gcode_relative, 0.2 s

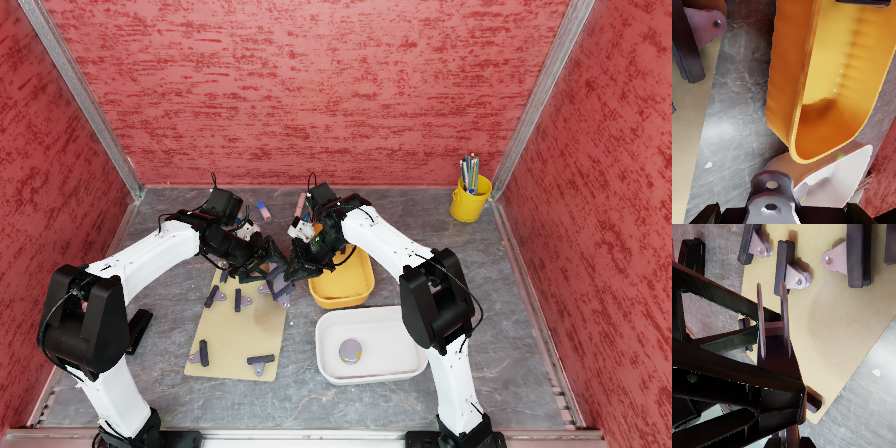R 322 37 153, -21 65 -73, 21 -70 -68, 7. L 352 79 141, 9 -64 -76, 25 -73 64, 59. Camera -128 -62 888, 63 0 -77, 0 -100 0

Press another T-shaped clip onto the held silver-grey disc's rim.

T1 G91 G1 X4.0 Y0.5 Z0.2 A0.0 B-0.7 C-0.4 S0.0
T2 G91 G1 X-4.1 Y-1.8 Z0.4 A-0.3 B1.1 C-1.1 S17.8
